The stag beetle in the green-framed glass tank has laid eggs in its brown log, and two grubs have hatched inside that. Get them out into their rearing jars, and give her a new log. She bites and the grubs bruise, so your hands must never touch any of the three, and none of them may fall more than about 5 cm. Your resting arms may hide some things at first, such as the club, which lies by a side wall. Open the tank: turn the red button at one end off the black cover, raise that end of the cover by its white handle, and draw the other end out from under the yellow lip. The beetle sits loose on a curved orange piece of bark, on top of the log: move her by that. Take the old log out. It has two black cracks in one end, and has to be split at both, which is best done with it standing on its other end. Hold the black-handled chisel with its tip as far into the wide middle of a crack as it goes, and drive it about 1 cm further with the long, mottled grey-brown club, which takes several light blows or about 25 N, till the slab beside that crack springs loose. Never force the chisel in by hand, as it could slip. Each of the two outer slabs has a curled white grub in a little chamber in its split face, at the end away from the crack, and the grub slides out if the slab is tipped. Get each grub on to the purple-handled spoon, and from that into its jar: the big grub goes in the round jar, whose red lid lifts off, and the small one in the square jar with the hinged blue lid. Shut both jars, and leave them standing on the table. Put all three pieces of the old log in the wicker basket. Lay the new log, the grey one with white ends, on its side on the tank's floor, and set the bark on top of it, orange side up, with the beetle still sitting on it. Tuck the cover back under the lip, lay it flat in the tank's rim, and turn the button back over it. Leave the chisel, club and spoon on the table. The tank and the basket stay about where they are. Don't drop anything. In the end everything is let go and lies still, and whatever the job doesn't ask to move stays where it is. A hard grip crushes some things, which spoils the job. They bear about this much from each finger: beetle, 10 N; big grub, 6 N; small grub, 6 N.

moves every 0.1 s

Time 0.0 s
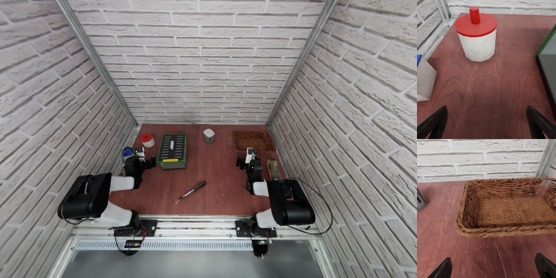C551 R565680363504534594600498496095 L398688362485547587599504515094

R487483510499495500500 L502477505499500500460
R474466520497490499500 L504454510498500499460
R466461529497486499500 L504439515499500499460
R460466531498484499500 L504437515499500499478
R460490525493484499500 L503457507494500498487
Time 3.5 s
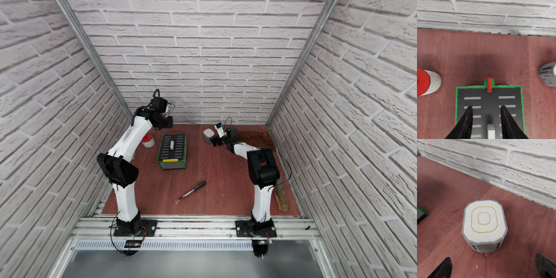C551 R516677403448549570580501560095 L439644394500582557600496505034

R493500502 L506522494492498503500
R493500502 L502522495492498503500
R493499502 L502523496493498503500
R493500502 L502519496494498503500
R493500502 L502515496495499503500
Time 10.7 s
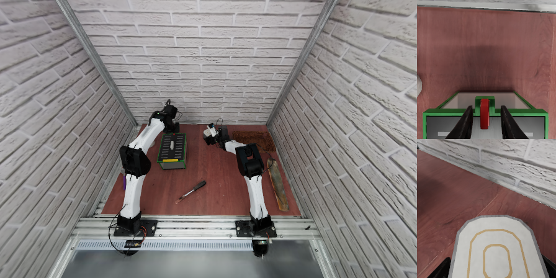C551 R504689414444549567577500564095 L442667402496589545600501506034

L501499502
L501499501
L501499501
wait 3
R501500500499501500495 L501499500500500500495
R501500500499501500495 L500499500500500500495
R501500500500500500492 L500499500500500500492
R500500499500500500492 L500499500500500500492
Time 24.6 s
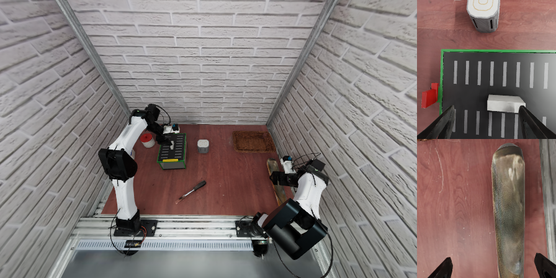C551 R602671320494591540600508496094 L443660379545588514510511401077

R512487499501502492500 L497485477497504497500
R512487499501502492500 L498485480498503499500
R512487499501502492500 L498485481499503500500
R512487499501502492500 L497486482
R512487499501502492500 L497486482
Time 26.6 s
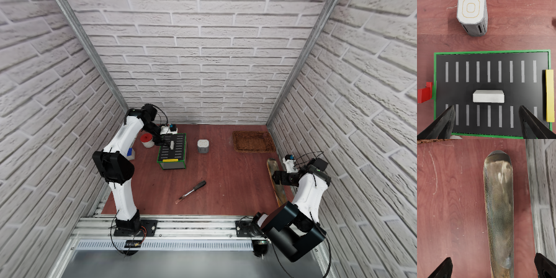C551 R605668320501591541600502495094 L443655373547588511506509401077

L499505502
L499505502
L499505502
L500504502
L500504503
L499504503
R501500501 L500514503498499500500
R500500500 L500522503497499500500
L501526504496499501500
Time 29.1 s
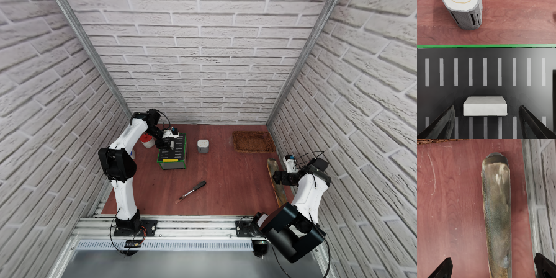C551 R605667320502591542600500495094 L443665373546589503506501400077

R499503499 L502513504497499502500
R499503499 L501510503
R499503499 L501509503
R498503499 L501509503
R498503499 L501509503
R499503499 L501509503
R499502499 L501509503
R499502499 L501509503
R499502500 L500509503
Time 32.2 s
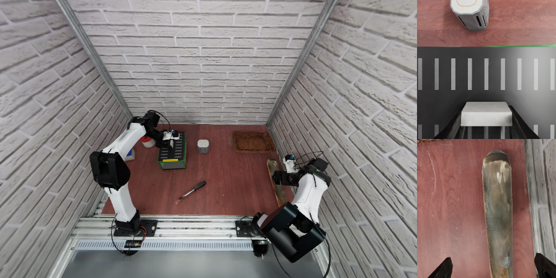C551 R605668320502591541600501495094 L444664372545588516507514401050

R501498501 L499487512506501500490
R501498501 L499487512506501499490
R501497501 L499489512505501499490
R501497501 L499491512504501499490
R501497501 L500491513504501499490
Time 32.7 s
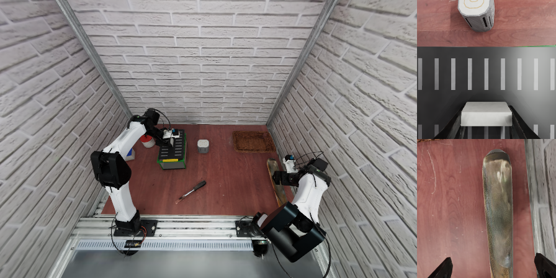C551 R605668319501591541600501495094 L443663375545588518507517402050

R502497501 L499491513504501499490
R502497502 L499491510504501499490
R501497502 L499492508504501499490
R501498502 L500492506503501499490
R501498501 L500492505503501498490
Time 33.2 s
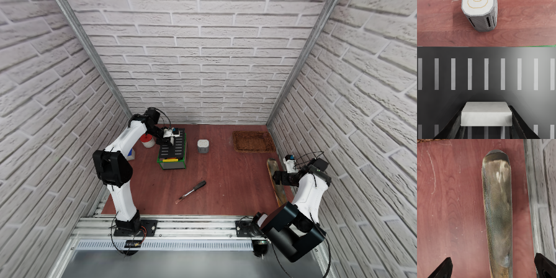C551 R605667319502591541600501494094 L444663377544588519506518402050

R501498501 L500492505503501498490
R501498502 L500492505503500498490
R500498502 L501492504503501498490
R500498502 L501492504503501498490
R501498502 L501492504503501498490
R501498502 L500492505503501498490
R501498502 L500492505503501498490
R500498502 L501492504503501498490
R500498502 L501492504503501498490
R500498501 L501492504503501498490
R500499501 L500477504505500498490
R500500500 L500462503507500498490
L500457503508500498490
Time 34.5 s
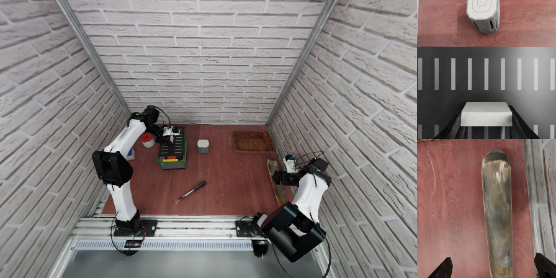C551 R605667319502591541600501494094 L444658379545587522506521402050

L496463487505501498490
L493471470
L491475463
L490476457501500498490
L489479456501500497490
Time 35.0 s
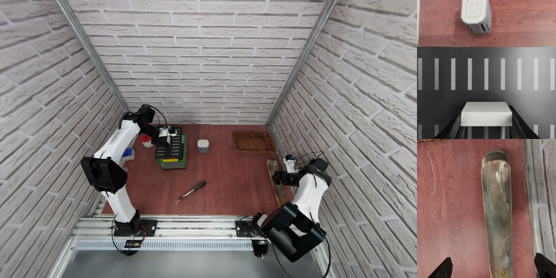C551 R605667319502591541600501494094 L442652370544587521506520402050

L489486454500500497490
L490489454499501497490
L491490454499501497490
L492490453499502496490
L492491452499502496490
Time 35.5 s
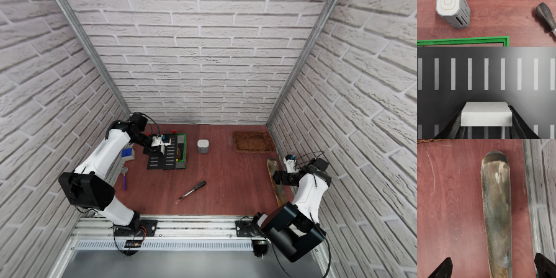C551 R605667320502591541600500494094 L436652351544588517507515401050

L492492451498501496490
L493493451498501496490
R499502500 L493494450497501496490
L493495450497502496490
L493496450497502496490
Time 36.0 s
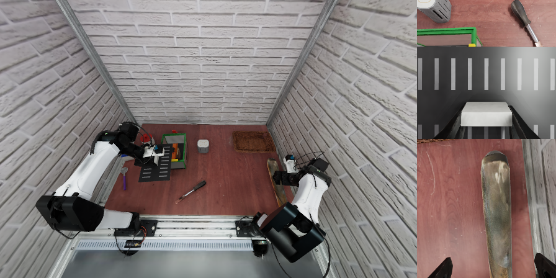C551 R605667319502591541600500494094 L432651336544589514508512401050

L494498449496502496490
L494499448496502496490
L495500448495502496490
L496512453495502496490
L498523459495502496490
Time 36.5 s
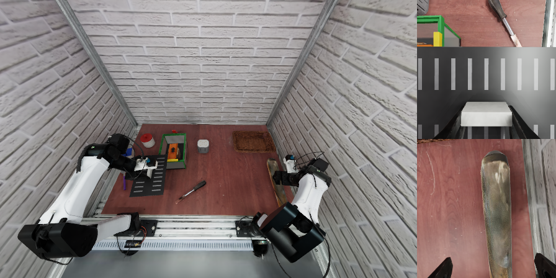C551 R605667319502591541600500494094 L428654317544589509508506401050

L499529465495502495490
L501533478497502496490
L503535490500502496490
L505538498502502496490
L504540502502501496490
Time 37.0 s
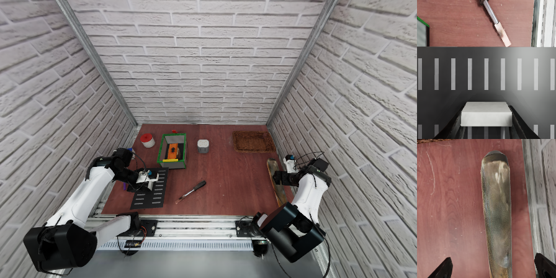C551 R605667319502591541600500494094 L427668308545589501507498400050

L504540505503500496490
L503540506503500496490
L503526506503500496490
L503523506504500496490
L504521506504500497490
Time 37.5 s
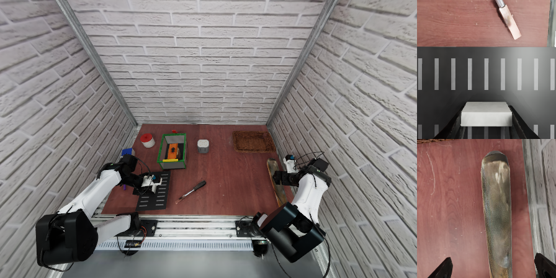C551 R605667320502591541600500494094 L427684309545589501507498400050

L504524502502500496490
L504522500501500496490
L504517501501500496490
L504509501502500497490
L504507501502500497490
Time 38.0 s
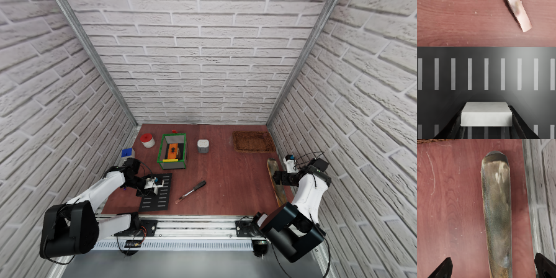C551 R605667320502591541600500494094 L427692309545589502507498400050

L504507499501500496490
L504508497500500496490
L504509496499500496490
L504509496500500496490
L504508497500500496490
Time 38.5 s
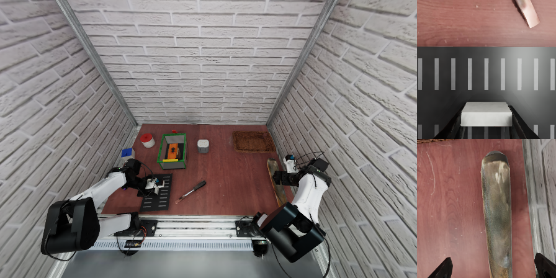C551 R605667320502591541600500494094 L427695310545589502507499400050

L505505496500500496490
L505502497500500496490
L504500496500500496490
L505500496499500496490
L505500495499500496490
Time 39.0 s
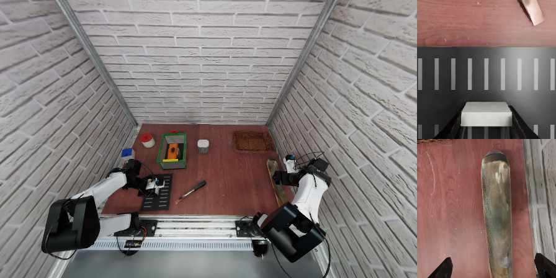C551 R605667320502591541600501494094 L427696310545589503507500400050

L505500494499500496490
L505499494499500496490
L505499494499500496490
L505499494499500496490
L505499494499500496490
L505499494499500496490
L505499494499500496490
L505499494499500496490
L504499495499500497490
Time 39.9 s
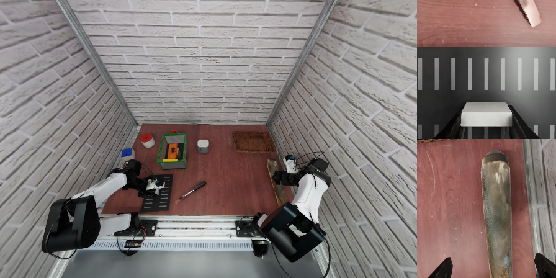C551 R605667320502591541600501494094 L427697309547588502507499400050

L503498497
L502498498
L501498498
L501498498
L501499498
L501498498
L501498498
L501498498
L501498498
L501499498
L500499498
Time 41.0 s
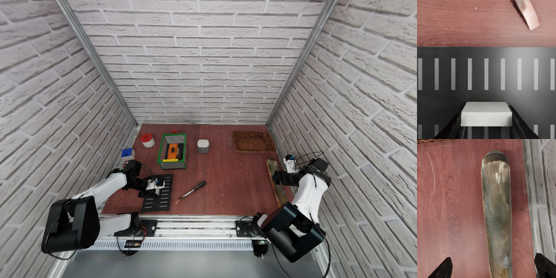C551 R605667320502591541600501494094 L428696309548588503507499400050

L500499498
L500500498
L500498499500500500527
L500497500500500500527
L500493500500500500523
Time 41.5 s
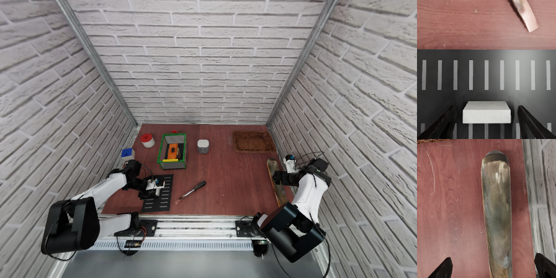C551 R605667320502591541600501494094 L428696309549587503507500400075

L499490500
L498468502
L498447505500499502500
L500433510499495503500
L502431509496491503500
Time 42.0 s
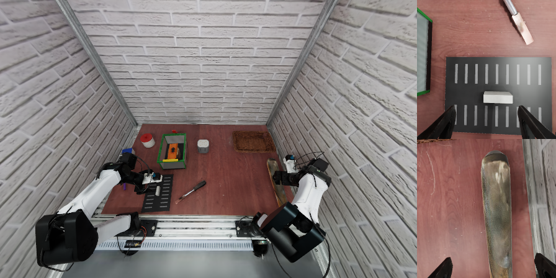C551 R605667320502591541600501494094 L428678315548587509509506401075

L504437508492486504500
L505441511490482505500
L504453517489477506500
L502466523488473507500
L501482527487469508500
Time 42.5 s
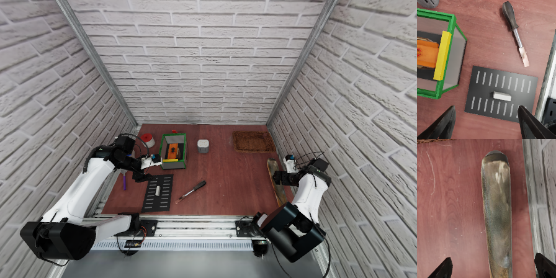C551 R605667320502591541600501494094 L433655322545588514528501404075

L500490531489468509500
L499495535491467509500
L499498539493467509500
L499500541495467509500
L500501543497468509500
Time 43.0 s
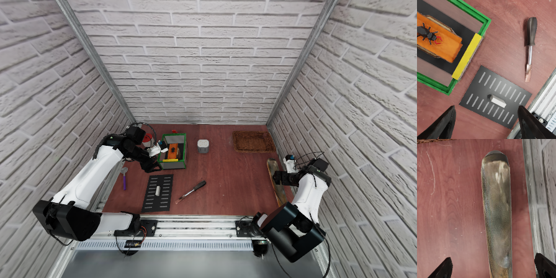C551 R605667320502591541600501494094 L436653332535593514558490419075

L499501545498467510500
L500500547499467510500
L500500548499467510500
L500500548500468509500
L499501546500468509500
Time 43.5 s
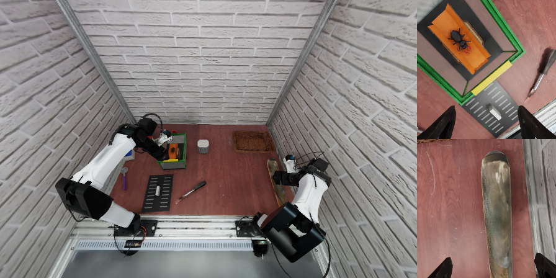C551 R605667320502591541600501494094 L439653346523596517582491444075

L499502544499468509500
L499504542499468509500
L500506542499468509500
L499510538500469509500
L498511535501471509500
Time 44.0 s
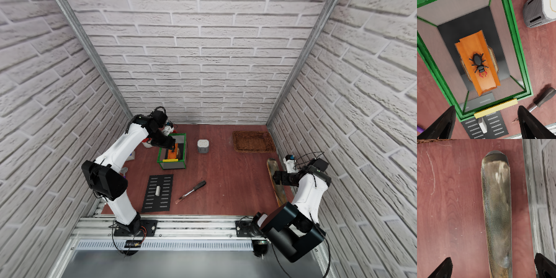C551 R605667320502591541600501494094 L443655360512598518596493474075

L496511529502475508500
L495510525504479507500
L495510522505483507500
L495509521506486507500
L497509523506488506500
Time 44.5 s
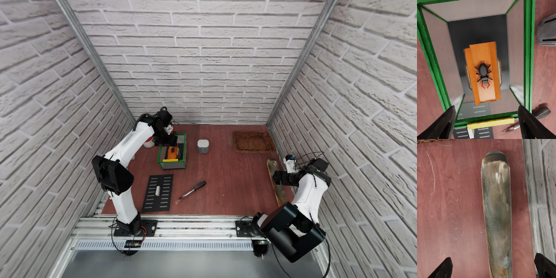C551 R605667320502591541600501494094 L444658364506598519600495494075

L497509523506489506500
L497509523506490506500
L497507523507491506500
L497505523507492506500
L497503521507493506500
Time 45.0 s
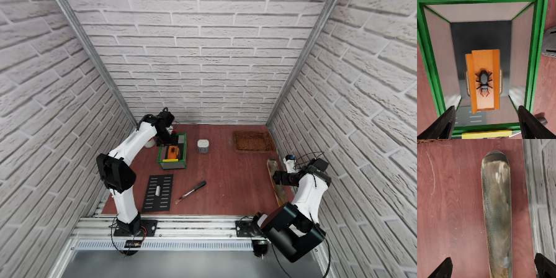C551 R605667320502591541600501494094 L444661367504598520600496503075

L497502518507495506500
L496502516506496506500
L496502515506497506500
L495502514505497506500
L495502514505497506500
L495502514505497506500
L495503514505497506500
L495502514505497506500
L495502514505498506500
L495502514505498506500
L495502514505498506500
L495502514505498506500
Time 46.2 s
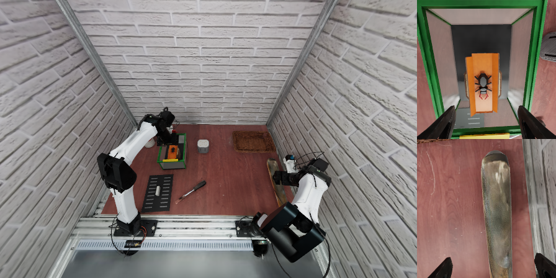C551 R605667320502591541600501494094 L445661368503598521600496505075

L495511521505498506500
L495518528504498505500
L496525525503499504500
L496525520503499503500
L496521514503499503500
